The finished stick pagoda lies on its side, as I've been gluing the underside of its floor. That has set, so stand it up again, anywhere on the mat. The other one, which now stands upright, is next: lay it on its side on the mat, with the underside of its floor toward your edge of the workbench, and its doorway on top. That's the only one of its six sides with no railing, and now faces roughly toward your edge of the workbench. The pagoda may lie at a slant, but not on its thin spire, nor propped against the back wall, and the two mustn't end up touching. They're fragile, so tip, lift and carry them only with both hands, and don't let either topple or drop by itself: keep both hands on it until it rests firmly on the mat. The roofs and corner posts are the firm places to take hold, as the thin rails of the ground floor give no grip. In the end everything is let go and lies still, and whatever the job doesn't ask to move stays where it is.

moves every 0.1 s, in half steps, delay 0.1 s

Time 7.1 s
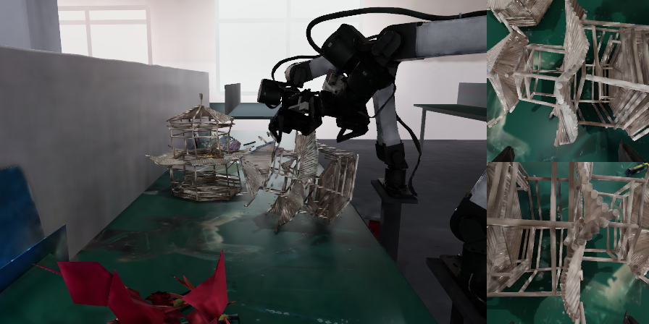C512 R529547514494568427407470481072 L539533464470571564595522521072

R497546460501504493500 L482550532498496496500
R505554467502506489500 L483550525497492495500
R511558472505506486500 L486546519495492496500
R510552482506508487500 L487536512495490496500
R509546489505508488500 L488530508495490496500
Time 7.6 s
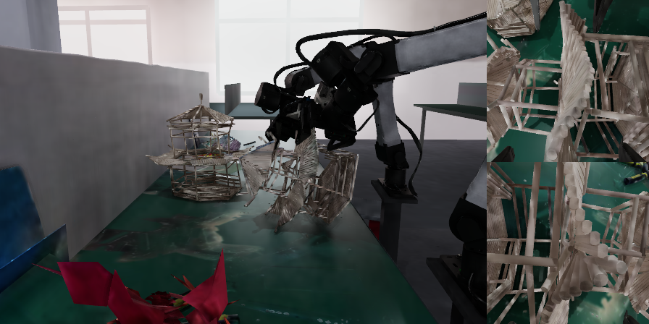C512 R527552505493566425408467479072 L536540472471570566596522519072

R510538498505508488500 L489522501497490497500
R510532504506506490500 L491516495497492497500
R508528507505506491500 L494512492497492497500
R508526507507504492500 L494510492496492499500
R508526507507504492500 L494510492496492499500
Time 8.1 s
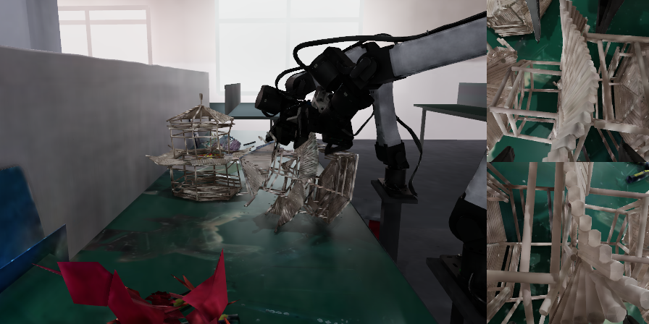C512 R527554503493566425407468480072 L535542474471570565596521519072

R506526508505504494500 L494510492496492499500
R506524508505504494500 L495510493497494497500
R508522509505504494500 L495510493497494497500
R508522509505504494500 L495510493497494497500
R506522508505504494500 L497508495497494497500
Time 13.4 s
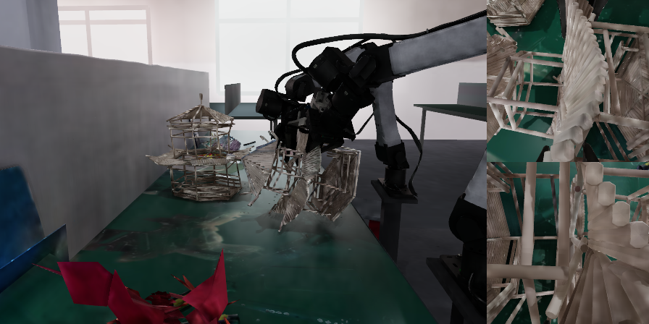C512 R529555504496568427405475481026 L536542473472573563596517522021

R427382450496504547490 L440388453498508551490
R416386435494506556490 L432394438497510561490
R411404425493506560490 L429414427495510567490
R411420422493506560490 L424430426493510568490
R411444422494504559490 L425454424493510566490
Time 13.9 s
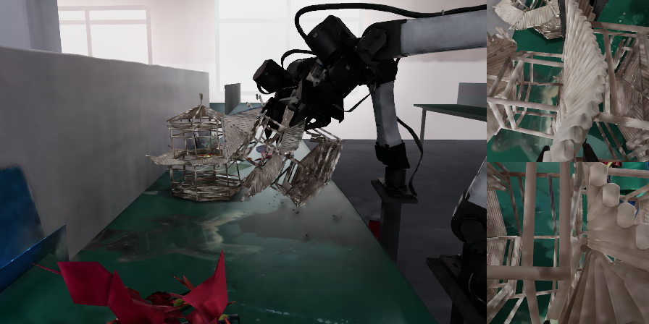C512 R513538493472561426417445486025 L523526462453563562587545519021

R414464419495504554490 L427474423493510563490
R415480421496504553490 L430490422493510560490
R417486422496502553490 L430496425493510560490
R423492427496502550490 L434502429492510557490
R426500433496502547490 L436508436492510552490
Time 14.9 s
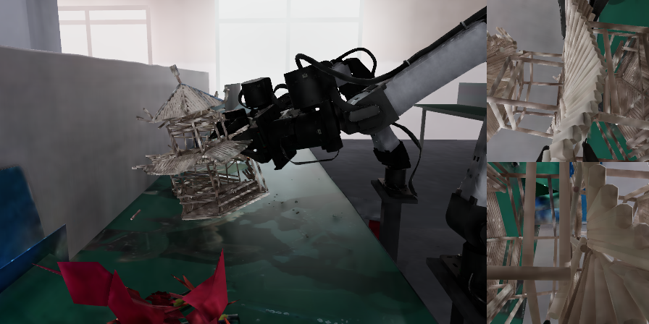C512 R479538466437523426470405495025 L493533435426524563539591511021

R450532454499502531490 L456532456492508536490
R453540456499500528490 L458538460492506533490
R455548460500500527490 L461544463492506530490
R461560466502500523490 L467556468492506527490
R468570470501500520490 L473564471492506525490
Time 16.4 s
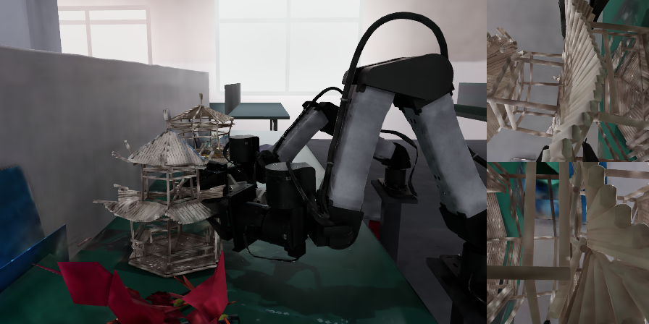C512 R466562455432503427497400498025 L479560424424505565512599508021

R500526497 L504510498495504503490
R500526497 L504510498495504503490
R498526496 L503510497495504503490
R498526496 L503510497495504503490
R500526497 L503510497495504503490
R500526497 L504510498495504503490
R498526496 L503510497495504503490
R498526496 L503510497495504503490
R500526497 L504510498495504503490
R500518497503500500540 L503506497496502502540
R500510497503500500540 L501502498496502502540
R498502499501500498540 L502496501500502500540
R498490499499500502518 L502494504503502497523
R497482500497502503508 L502492504504502495514
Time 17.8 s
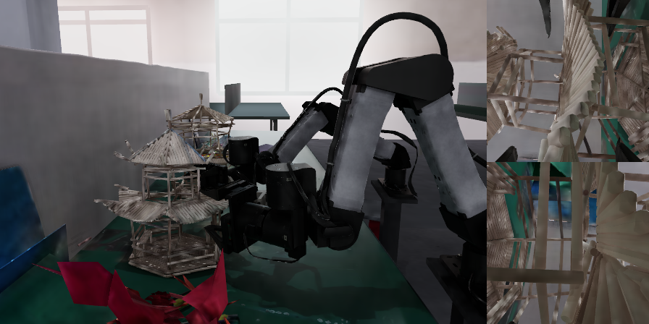C512 R466564455432505427496400496077 L479560423424505564510599505073

R497478500 L502488504
R513478519 L518484489
R528476535 L536482473
R543472554 L556480461
R549440559495502506500 L567474460503506503500
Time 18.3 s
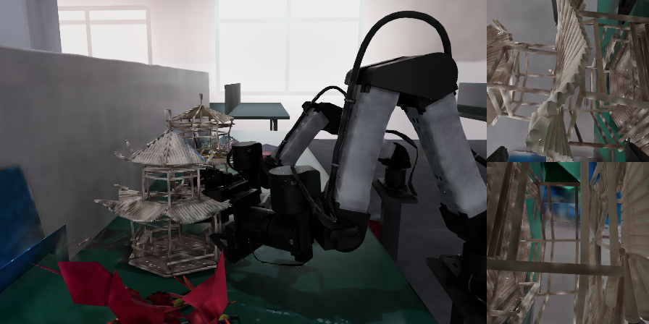C512 R470569457433508426493400495081 L482562420423507563514599506082

R551436569495504506500 L575472478502510504500
R550438576495506506500 L580474493500512503500
R555442583497508503500 L585478521497516500500
R560446587502508501500 L586480538494516498500
R561446591504510498500 L579484561490518494500
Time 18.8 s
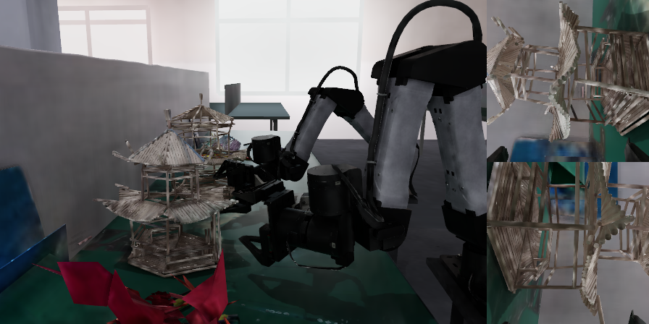C512 R483567471432512428490401493081 L496560415424509565515599505082

R562446594506512500500 L570486575486516495500
R560448598507512498500 L554484593483518498500
R561456601510514495500 L539490595481514497500
R564462609511514491500 L521494601480512496500
R564464615511516491500 L510494604478512494500
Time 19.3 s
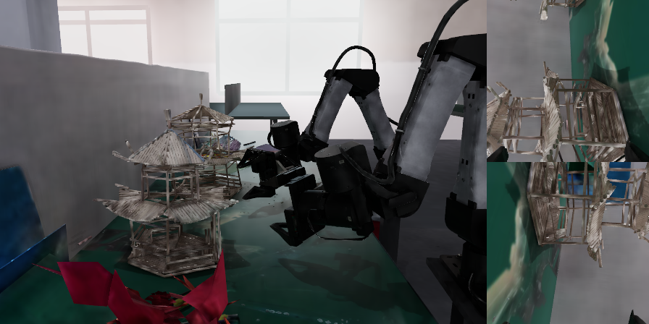C512 R497565490429524434479403487081 L509560432435521573525597494082

R563464622508516497500 L490490606481512497500
R562466623506516500500 L470474607485510505500
R559474624502516501500 L459474608492510509500
R556478624499516504500 L456490608496510505500
R552482625494514510500 L453496608503510505500
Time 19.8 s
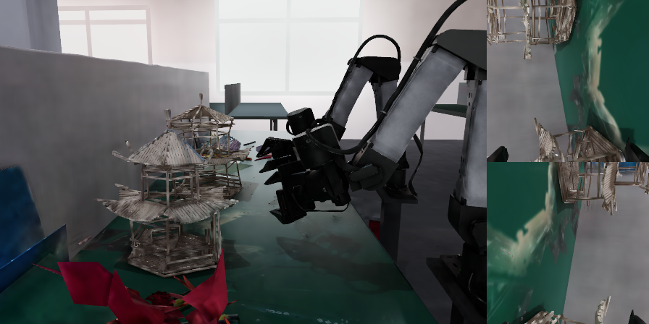C512 R511563517424533445470406485081 L509561456446532578525594479082

R549482626491512513500 L449488610511512509500
R541484621487510518500 L451488608518512510500
R536482614486508522500 L453490605520512507500
R527488603484504521500 L457492598523510504500
R521506595483502514500 L457490592524510503500
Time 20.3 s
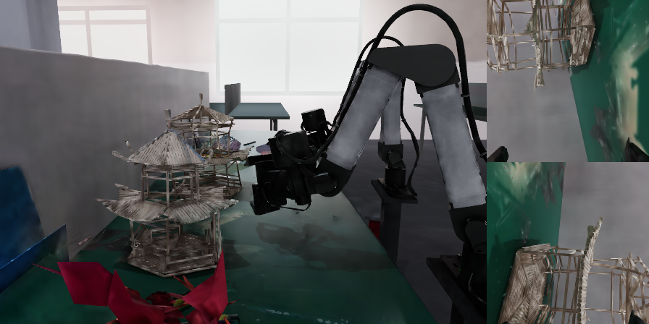C512 R517559545413519454482402493081 L499562477452521585513598483082

R509514590481500510500 L456488589524510503500
R502512592479502511500 L457490592524512503500
R476508594479502511500 L456490599524512503500
R451498598481502513500 L454490604523512501500
R440492575485502508500 L464490590518512497500
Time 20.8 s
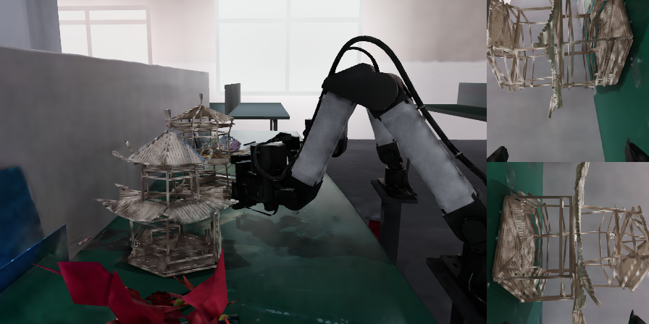C512 R516562567409505458493400503081 L489562495458505590503600495082

R441490552488502505500 L470488574514508496500
R447488528492500503500 L477486560510506495500
R449492519493502502500 L481490552508506494500
R467494511494504500500 L491494537505504494500
R479494508496504502500 L499498526504504493500
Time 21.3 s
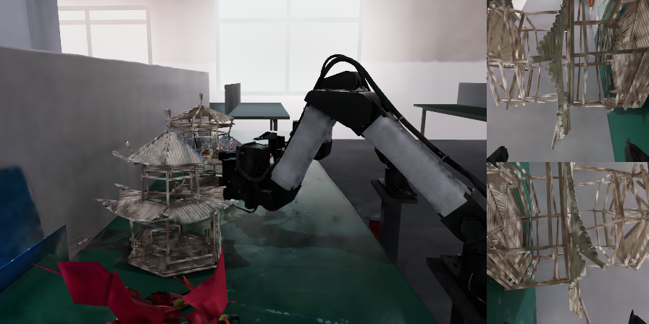C512 R506562576409500458497400508081 L483561507462499592500600501082

R488494505 L503498518502502491500
R488494505 L501498517504502493500
R489492506 L502496515504502493500
R489492506 L504496517504502493500
R489492506 L502496515504502493500
R489492506 L502496515504502493500
R489492506 L502496515504502493500
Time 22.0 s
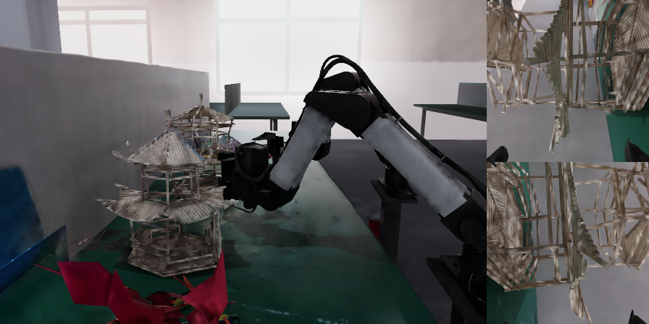C512 R505562577409500458496400509081 L483561508462499593501600501082

R492494503 L504496517504502493500
R495494503 L502496515504502493500
R496496502 L501496514502502494500
R497496503 L499498510
R497496503 L499498510
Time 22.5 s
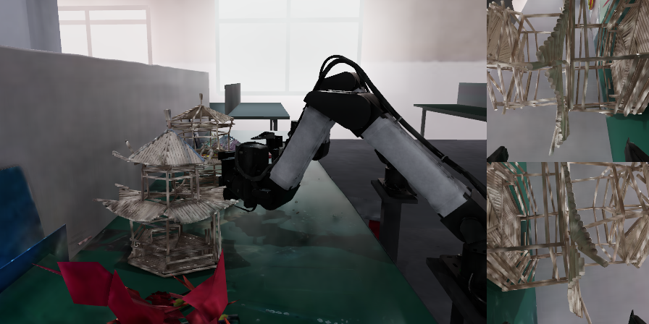C512 R504561577409499459496401510081 L483561509463499593502600502082

R497496503 L499498510
R497496503 L499498510
R497496503 L499498510
L502500510
L501500508
L501500508
L501500508
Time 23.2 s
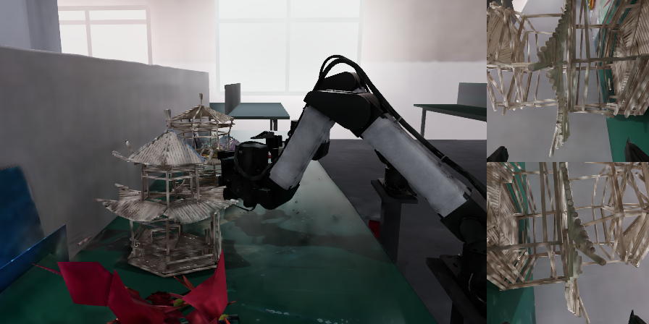C512 R504561577409499459497401510081 L483561509463499593503600502082

L502500507
L502500507
L500500506
L500500506
L500500506
L500500506
L500500506
L500500506
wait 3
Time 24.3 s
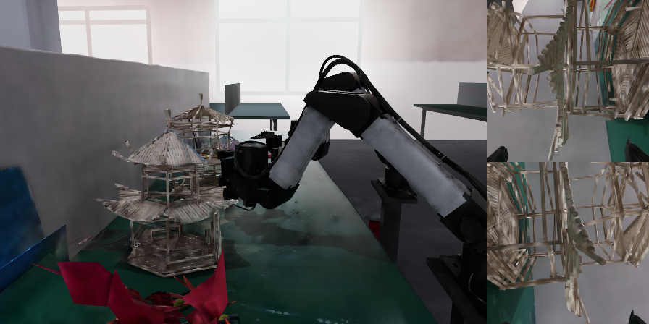C512 R504561577409499459497401510081 L483561510463499593504600503082

hold
R485496492 L492494515
R471492488 L486488528
R459492483500502500500 L481486540
R457496486 L482486542502502501500
R457500486500506497500 L482492542
R455502487500506497500 L481496540
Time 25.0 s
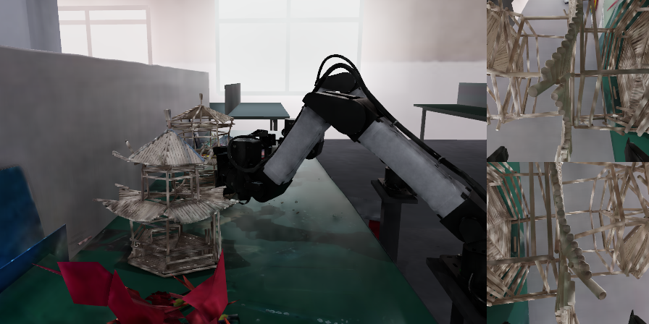C512 R497559574409498458498400509081 L480559517465499594505600502082

R461500490 L485498535
R467502492 L486496531
R474504496 L490496523
R479504497 L490496518
R487506499 L492498509
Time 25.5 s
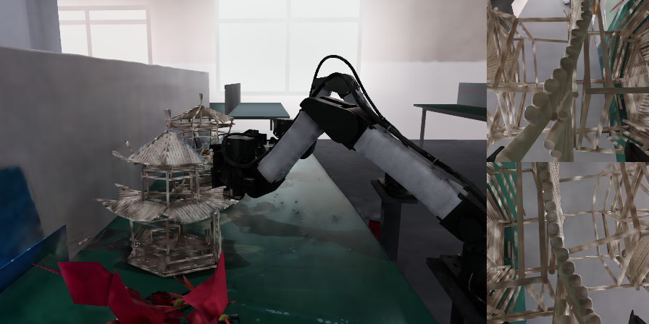C512 R490559571409498460498401510081 L477558524465499594505600502082

R493506502 L495500503
R497506503
R499506502
R499506502
R499506502
R499506502
R499504502
R499506502
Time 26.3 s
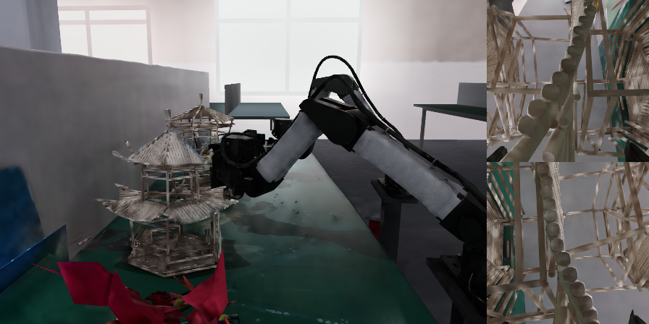C512 R489559571408498460498401510081 L477558525464499593505600503082

hold
hold
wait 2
R500502500500500500492 L500500500500500500492
R500500500500500500492 L500500500500500500492
R500500500500500500484 L500500500500500500484
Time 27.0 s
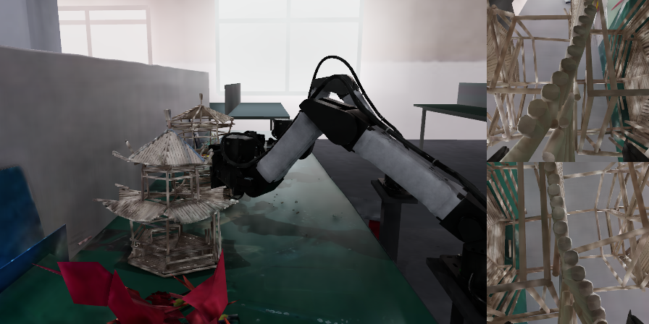C512 R489559571408499461497401510074 L476558525464499593505600503075

R500498500500500500484 L500500500500500500484
R500498500500500500484 L500500500500500500484
R500498500500500500484 L500500500500500500484
R500498500500500500484 L500500500500500500484
R500498500500500500484 L500500500500500500484
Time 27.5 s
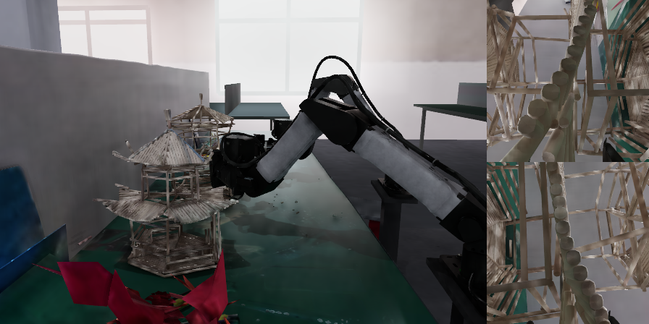C512 R489559571408499461497401510045 L476558525464499593505600503046

R500498500500500500484 L500500500500500500484
R500498500502500501484 L500500500500500500484
R500496500502500501484 L500500500500500500484
R500496500502500501485 L500500500500500500485
R500498500500500500488 L500500500500500500488
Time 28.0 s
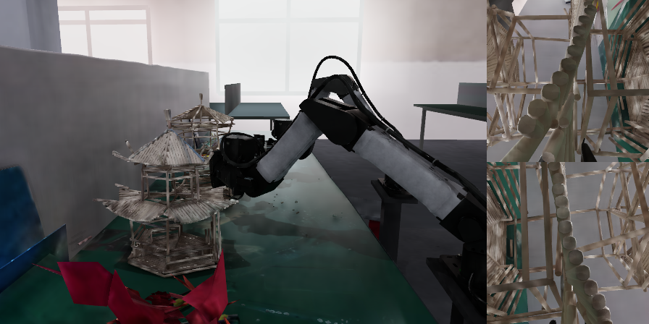C512 R489560571408499461497400509017 L476558525464499593505600503016

R500498500500500500492 L501504498500500500491
R500496500500500500493 L501504498500500500495
R500498500500500500493 L501504498500500500495
R501476498500500497490 L503482497500500497495
R503456497500500494490 L504462495498498493490
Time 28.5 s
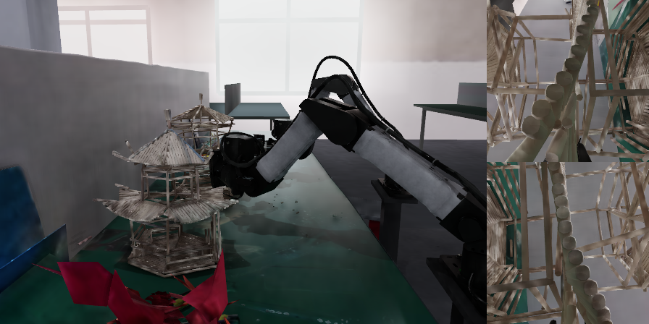C512 R489560571408499460497400509017 L476558525464499593504600503013

R505436491498498490490 L508444491496498486490
R512426489495498485490 L516424488497498482490
R515422486492496482490 L522418484500498479490
R513418485492496482490 L523414480501496477490
R510420482490494484490 L523412477503494479490
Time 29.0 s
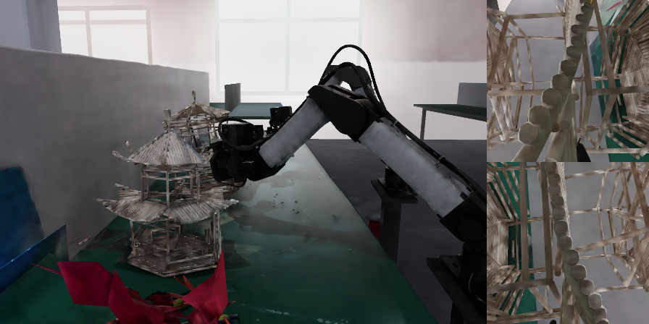C512 R489554570409513460481402510017 L477554524463509593518598497012

R510418482492494485490 L523410477503494479490
R509418481492494485490 L521410476503492479490
R509418481492494485490 L521408476503492479490
R507418480493494486490 L520408475503492479490
R506418478493494486490 L517408475504492480490
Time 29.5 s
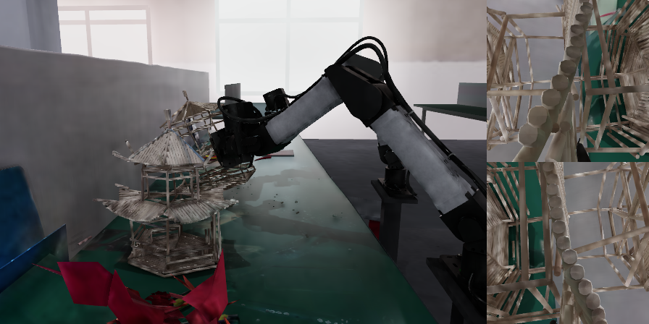C512 R490548567416531456460410514017 L480548521464522591539592493012

R503418479493494486490 L514406475504490480490
R501418477492494485490 L511404475504490480490
R501418477492496485490 L508404475504490480490
R498420477492496485490 L505404473504490480490
R494422473492494485490 L501404472504488480490
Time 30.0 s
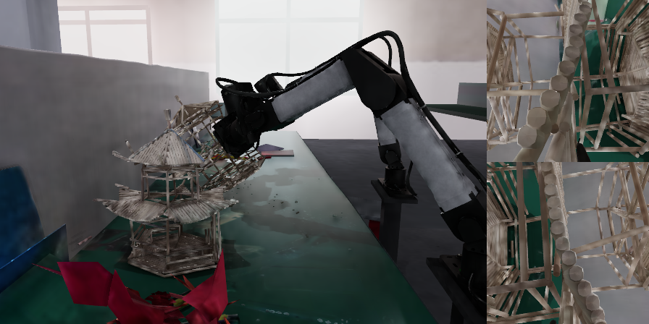C512 R492542564426547452439422517017 L484543518467535588560580490012

R491430471490490484490 L499408470502488480490
R489442467489488482490 L498416469502488480490
R488448465489488482490 L496424468500488479490
R488454465489488479490 L495430466501488477490
R486458464489488479490 L491434468501488477490
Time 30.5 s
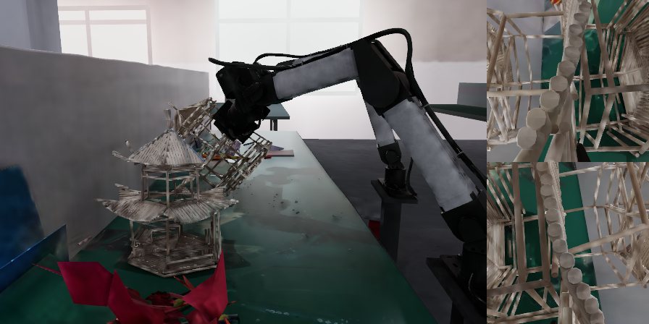C512 R492537561440561448422440519017 L486537514474547584578562490012

R486470467489490479490 L488448471501488477490
R487482470489492479490 L486460474501488477490
R490500472489492477490 L484480476501488474490
R490510472488492474490 L484490476500488473490
R490524472490494478490 L483504477501488477490
